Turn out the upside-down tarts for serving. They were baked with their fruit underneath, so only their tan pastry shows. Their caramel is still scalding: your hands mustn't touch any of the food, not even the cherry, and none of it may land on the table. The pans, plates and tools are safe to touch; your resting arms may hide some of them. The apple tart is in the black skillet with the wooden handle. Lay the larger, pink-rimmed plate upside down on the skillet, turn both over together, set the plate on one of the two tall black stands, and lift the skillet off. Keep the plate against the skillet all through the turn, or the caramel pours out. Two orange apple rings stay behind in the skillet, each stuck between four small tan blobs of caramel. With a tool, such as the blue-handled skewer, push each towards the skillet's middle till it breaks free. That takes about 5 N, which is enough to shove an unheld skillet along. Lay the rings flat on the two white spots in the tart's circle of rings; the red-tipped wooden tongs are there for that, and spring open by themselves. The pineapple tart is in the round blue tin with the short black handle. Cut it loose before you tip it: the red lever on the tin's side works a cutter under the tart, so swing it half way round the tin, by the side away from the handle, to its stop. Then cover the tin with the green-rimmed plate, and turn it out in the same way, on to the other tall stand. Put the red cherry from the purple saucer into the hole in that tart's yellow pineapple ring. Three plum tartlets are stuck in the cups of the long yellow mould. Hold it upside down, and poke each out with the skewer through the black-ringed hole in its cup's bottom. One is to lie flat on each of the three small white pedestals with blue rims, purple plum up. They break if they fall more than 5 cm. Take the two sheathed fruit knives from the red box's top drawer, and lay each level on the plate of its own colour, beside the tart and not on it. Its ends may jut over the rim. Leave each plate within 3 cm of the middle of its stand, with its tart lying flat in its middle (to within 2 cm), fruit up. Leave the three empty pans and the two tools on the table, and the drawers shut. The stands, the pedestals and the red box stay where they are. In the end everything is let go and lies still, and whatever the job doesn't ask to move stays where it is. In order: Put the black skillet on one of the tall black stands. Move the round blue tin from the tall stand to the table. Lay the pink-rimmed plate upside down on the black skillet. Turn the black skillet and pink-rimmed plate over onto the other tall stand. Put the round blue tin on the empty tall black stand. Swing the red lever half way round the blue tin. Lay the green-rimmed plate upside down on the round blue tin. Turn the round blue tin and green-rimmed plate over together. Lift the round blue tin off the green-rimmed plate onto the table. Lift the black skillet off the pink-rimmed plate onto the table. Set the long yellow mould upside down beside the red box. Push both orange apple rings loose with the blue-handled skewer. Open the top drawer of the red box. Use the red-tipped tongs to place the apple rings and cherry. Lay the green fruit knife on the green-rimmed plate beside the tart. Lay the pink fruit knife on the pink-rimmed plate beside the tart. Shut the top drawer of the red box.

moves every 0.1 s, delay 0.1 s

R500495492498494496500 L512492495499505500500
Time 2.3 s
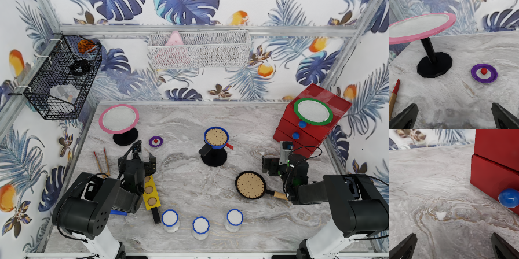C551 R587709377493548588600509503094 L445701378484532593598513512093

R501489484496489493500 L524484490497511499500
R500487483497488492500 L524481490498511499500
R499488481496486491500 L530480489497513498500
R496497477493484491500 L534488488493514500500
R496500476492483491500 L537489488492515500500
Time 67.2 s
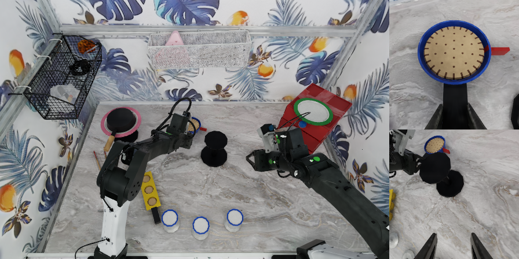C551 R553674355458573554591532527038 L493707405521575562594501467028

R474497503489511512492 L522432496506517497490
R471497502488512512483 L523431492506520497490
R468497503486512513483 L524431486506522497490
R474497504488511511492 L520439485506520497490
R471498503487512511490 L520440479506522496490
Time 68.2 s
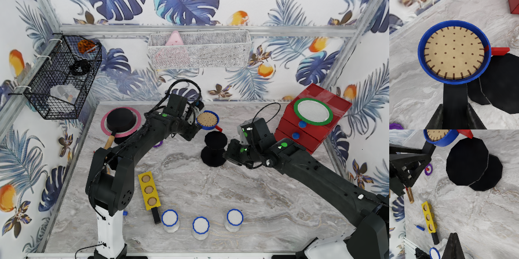C551 R527672357448575541579561490000 L504681393549576543567499426028

R497502498494505502500 L515464459506524495490
R498502499496503501500 L511476458504521495490
R498501500 L509485459503519496490
R498501500 L507487458502518496490
R498501500 L508482463504517495490
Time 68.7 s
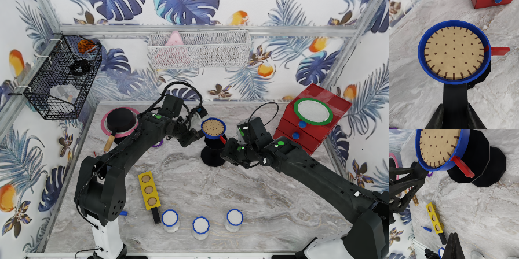C551 R526672356448575540577562484000 L505678381557575532550499413028

R498501500 L509477473505513494490
R498501500 L509481478505510493490
R498501500 L509486482504508494490
R498501500 L509490483504508494490
L510488486505507494490
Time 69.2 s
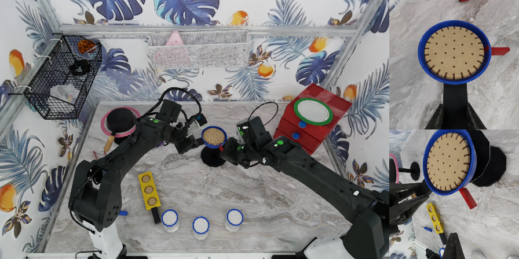C551 R526672356448576540577562483000 L505680375560576526542498409028

L510485487506507493490
L511483487506507493490
L511482488506507492490
L512480489506507492490
L511479490506506492490
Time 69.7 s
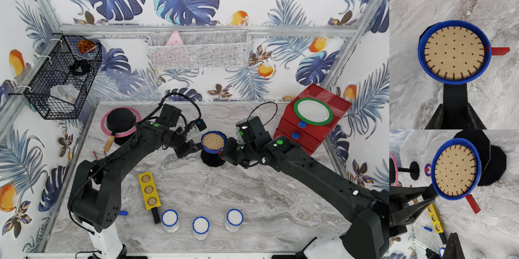C551 R526672356448576540577561483000 L504683372560576524540498408028

L511478491506505493490
L510478491505505493490
L510478491505505493490
L510478492505505493490
L510478492505505493490
L510478492505505493490
L510478492505504493490
L510478492505504493490
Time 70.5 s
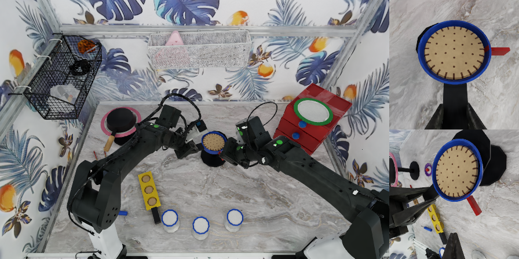C551 R526672356448576540577561483000 L505683372561575524538498408028

L509480493504504494490
L508484494503503495490
L507487495503503496490
L507487495503503496490
L507487495503503496490
L507487495503503496490
L507487495503503496490
L507487495503503496490
L506488495503503496490
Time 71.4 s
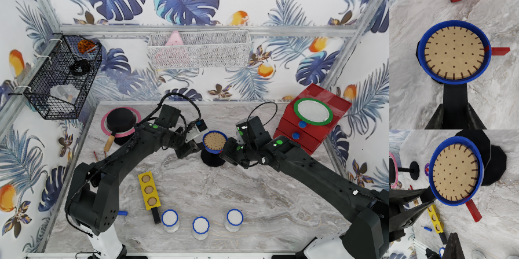C551 R526672356448576540577561483000 L506681371563573524537499407028

L504491497502502497490
L502496499
hold
hold
hold
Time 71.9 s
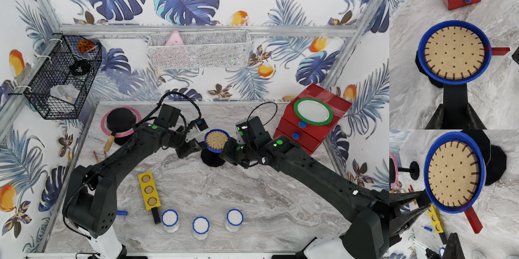C551 R526672356448576540577561483000 L507678370566571525535500406028

R495507504
R489514507
R490519510500498500500
R493519512
R507512511502497501500
R518507508502495501500
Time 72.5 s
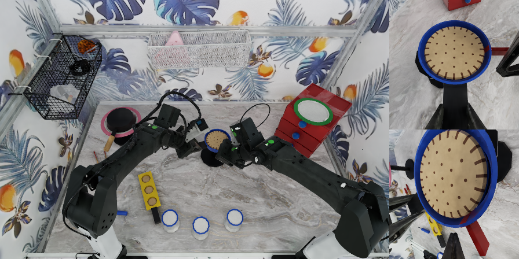C551 R523677358448577537578560483000 L507678370566571525535500406027

R527505509502494500500
R528503508502493500500
R529504510502493499500
R531505513501493498500
R530506517501494497500 L500502499
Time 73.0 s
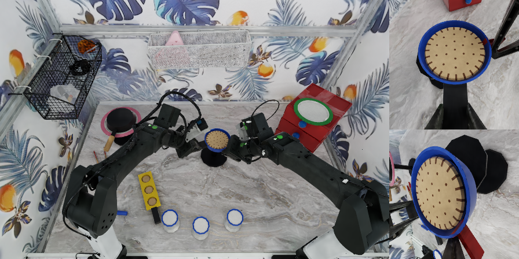C551 R530677363443574534576564489000 L507677371566570525535501406027

R528506521500494496500 L500502498
R522507524500494496500 L500502498
R518507526501494497500 L500502498
R513506527501494497500 L500502497
R510505527501494498500 L500502497
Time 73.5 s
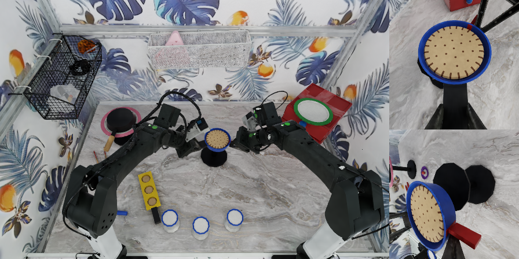C551 R537678372441575530577563494000 L507677371566571526535501406028

R505504527501493498500 L500502497
R501503528501493498500 L500502497
R496501527502494499500 L500502497
R492500526502494499500 L500502497
R488500523502494500500 L501502496
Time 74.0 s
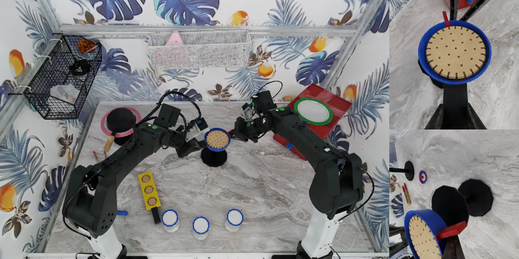C551 R537679383441577525579561499000 L507677371566571526536501407028

R484499522502493500500 L501502496
R479499518502493501500 L501502496
R475499513502493501500 L501502496
R470500506501492501500 L501502496
R469500503500492501500 L501502496
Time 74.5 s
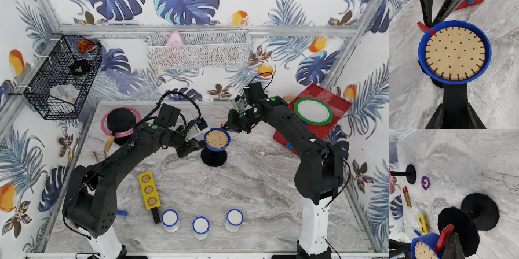C551 R531679392441577524580560504000 L507677371566571526536501407028

R469500499500492501500 L502501497
R472501495500493501500 L502501497
R477502493499494501500 L502500498
R481502492499495501500 L502499499
R483502492499495502500 L503498500
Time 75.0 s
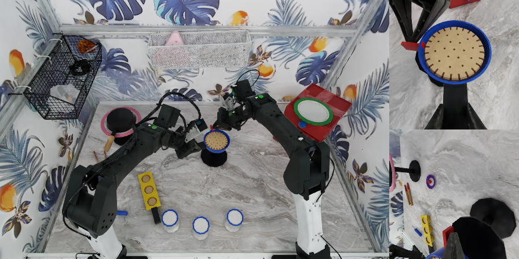C551 R522678393439577521579560509000 L506678370565572525536500407028

R484503491499495502500 L503498501
R485502492498496502500 L503497502
R484502491498495502500 L503497502
R483502491498495502500 L503497503
R481502490499495502500 L503496503
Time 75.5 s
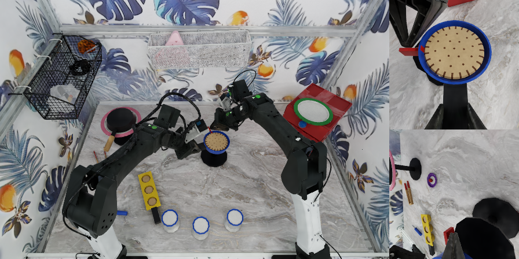C551 R520679393440577520580559510000 L506679369565572523535498407028

R482501490499495503500 L504496503
R483501490499495503500 L504495504503501498490
R483500491499495504500 L504495504503501498490
R483500491499495504500 L505495504503501498490
R483500491499495504500 L505495504503501498490
R483500491499495504500 L505495504503501498490
R483500491498495504500 L505495504503501498490
R484500491499495504500 L505495504503501498490
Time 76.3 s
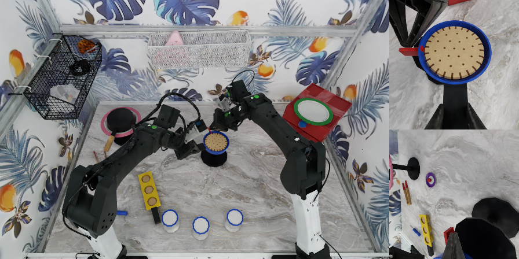C551 R519679392441578520581558511000 L506679369565573523536498407028

R485499492499496504500 L505494504504501498490
R486498492499496504500 L506494505504501498490
R486497492499496504500 L506494505504501498490
R493496494499497504500 L506494505504501498490
R500494495499498504500 L506494505504501498490
R510491497499499504500 L506493505504501498490
R519488498499500504500 L506494505504501498490
R529477495499501504500 L506494505504501498490
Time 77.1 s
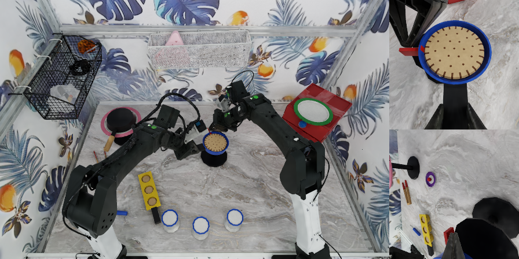C551 R519680392440577519580560511000 L506679369565573522536497407028

R537467493501502503500 L505494505504501498490
R538463491502503501500 L502495506503500499490
R543466490505509503500 L499498505
R546474490507515505500 L498499505
R547482492509520507500 L500502508501491501490
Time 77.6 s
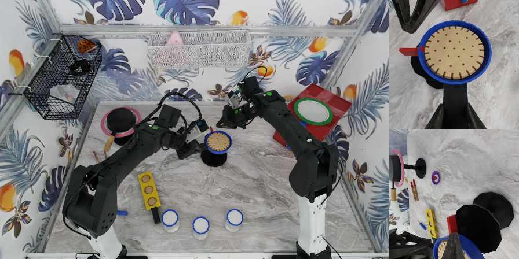C551 R527673389437575520577563509000 L508678369567571523533499406028

R544480503513524509500 L502504511500484500490
R541478511516526510514 L501511512500482501490
R541478514517527510506 L497514513500482502490
R542478515517528510505 L493511515502485502490
R544478514517529510500 L492508515503488501490
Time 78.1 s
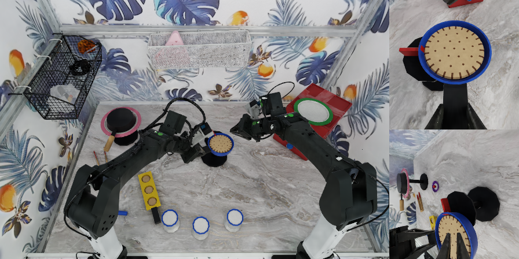C551 R541672383437565543570571495005 L511683369565571527542496409028

R545477514517529510505 L492507514504490501490
R546477513517530510500 L492507513503492502490
R546477512517530510506 L492504512503492502490
R547477511516530510505 L492502511502493503490
R548477510516530510506 L492503510502493503490
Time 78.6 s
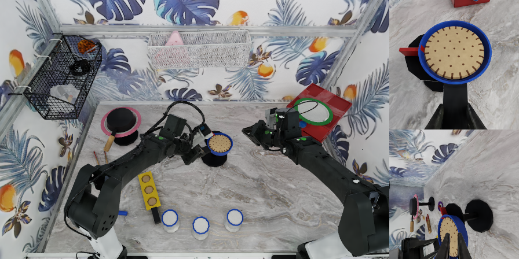C551 R550671382445552565559579487011 L511685370565570530544497410028

R550477509516531510500 L492502509502493503490
R551478507516531510506 L492502509502493503490
R551478505516531510500 L492502509501494503490
R552477504517532510506 L492502509501494503490
R553478503517532510500 L492501509501494503490
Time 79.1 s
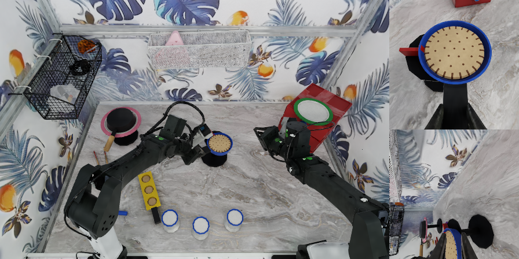C551 R561670381461538584546587482020 L511686370565569530545497411028

R554478502516532511506 L492501509501494503490
R555478501516532511500 L492501509501494503490
R555477500516532511506 L492501509501494503490
R556478497516532511500 L492501509501494503490
R556479496516532511500 L492501508501494503490
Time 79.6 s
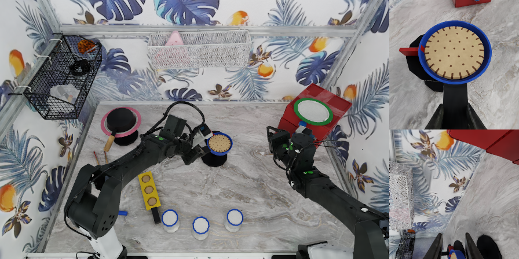C551 R572668381484524596530594482029 L511686370565570531545497411028

R557480494516533511500 L493501507501495502490
R557480493516533512500 L495501504500496502490
R557482491516532512500 L496501503500497502490
R546485492513526509500 L496501502
R544489491511524508500 L496501502
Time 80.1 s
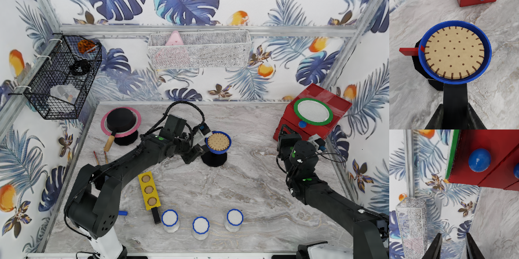C551 R585664381512509599513599490030 L510686371563570533548499412028

R542493491509523507500 L496501502
R541496491508522507500 L496501502
R536498491506519505500 L496501502
R534499491505517505500 L496501502
R532499491505516504500 L497501501
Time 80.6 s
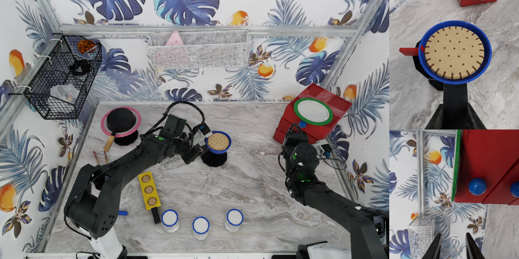C551 R591662381526502597505600496030 L510686372563570534548499412027

R531501491504516504500 L497501500
R530502491504516504500 L498501500
R530502490504516504500 L498501500
R530502490503515504500 L498501500
R526502490502513503500 L498501500
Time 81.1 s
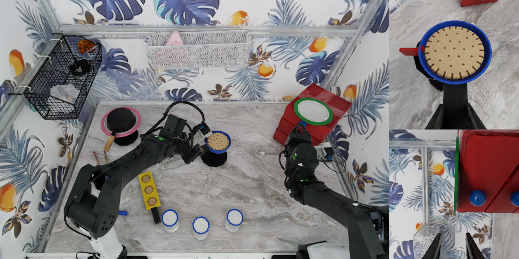C551 R595661380535499594501600500030 L510686372563570534548499412027

R524502491502511502500 L498501500
R521502491501510501500 L498501500
R520503492501509501500
R519504492500508501500
R519504492500508501500
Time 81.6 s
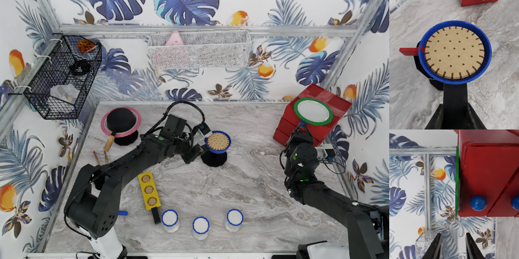C551 R597661380538498592499600502030 L510686372563570534549499413027

R518504492500508500500
R518505492499508500500
R518505492499508500500
R518505492499508500500
R518505493499508500500
R518505493499508500500
R515504493500506500500
R513503494500505500500
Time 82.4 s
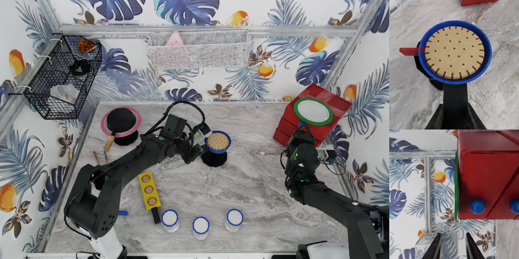C551 R598661379540498591499600502030 L510686372562570534549499413027

R512503495500505500500
R512501495500505500500
R511501495500505500500
R511501495500505500500
R511501495500505500500
R511501495500505500500
R511501496500504500500
R509501496500504500500
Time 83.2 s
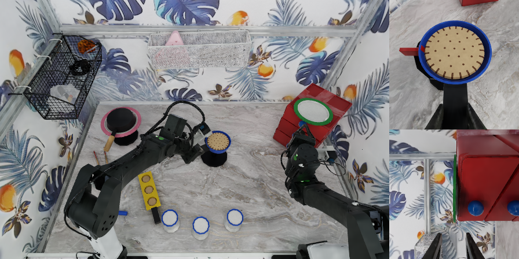C551 R599661379542499591499600502030 L510686372562570534549499413027

R508501496500503500500
R507501496
R507501496
R507501496 L500501499500500500525
R507501497 L500501499500500500525
R506500497 L500501499500500500522
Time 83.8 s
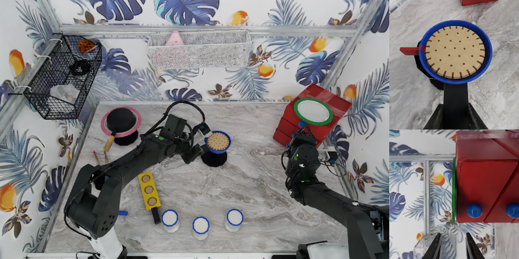C551 R601662379543499590499600501030 L509686372561571534549500413040

R504498498 L502498500
R503498498 L503497500
R502498498 L503497501
R502498498 L498492498
R502498498 L494487495
R502498498 L487480492
R502498498 L483477490
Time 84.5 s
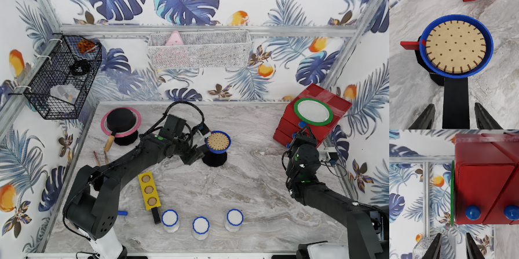C551 R601662378544499590499600501030 L507684371560572535551499414051

R502497499 L475477489501499498500
R502497499 L469479487501497498500
R501497499 L473486488500498498500
R501497499 L471490490501495497500
R501497499 L469493493501493497500
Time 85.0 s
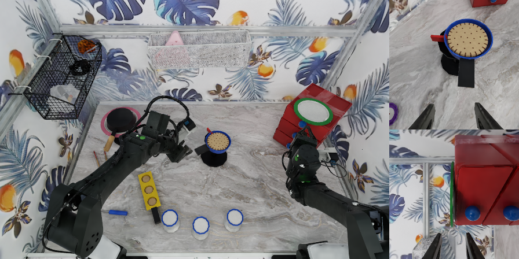C551 R601662378544499590499600501030 L495675369558571541557501418051

R500497499 L462494494501490497500
R500497499 L473493497502493497500
R501497499 L473493498503492497500
R500497499 L470496498503491497500
R500497500 L460497499503487497500
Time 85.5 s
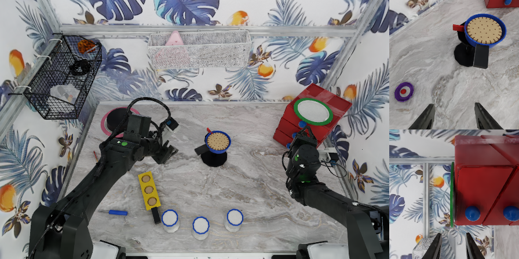C551 R602662378544499590499600501030 L480673366552569550569502427051

R500497500 L470495501503490497500
R500497500 L471495502504490498500
R500497499 L469497502504490498500
R500497500 L459499501504487498500
R500497500 L469497503505490498500
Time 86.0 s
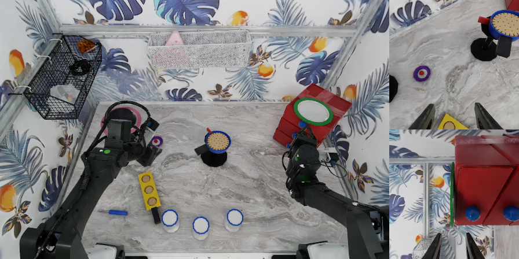C551 R602662378544499590499600501030 L466672366544568559579502439051

R500497500 L471497503505490498500
R500497500 L469499504506490499500
R500497500 L459500504506487499500
R500497500 L469498504506490499500
R500497500 L470498505507491499500
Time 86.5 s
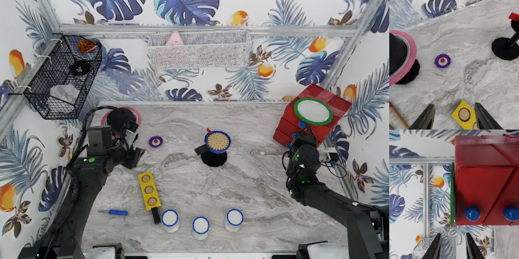C551 R602662378544499590499600501030 L451672365533566568589503455051

R500497500 L468499505507490499500
R500498500 L459501504507488499500
L470499505507491499500
L471499505508492500500
L472499505508492500500
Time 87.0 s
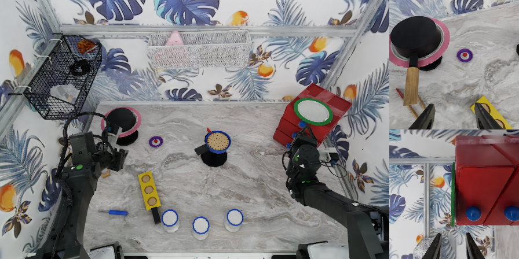C551 R602662378544499590499600502030 L436674365520564574595504471051

L468500505508491500500
L472499505507493500500
L484497506507497500500
L488497506506498500500
L490500506506499500500
